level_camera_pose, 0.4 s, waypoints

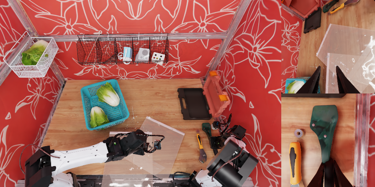R 420 896 322, -1 92 39, 100 0 2, 22. L 22 767 290, 53 69 49, 3 56 -83, 39. Camera 913, -1 79 61, 100 1 0
R605724331499592539600500502022 L505692322553569549503556417039

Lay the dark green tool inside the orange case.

R603716330499592539600500502000 L505692322553569549504556417040
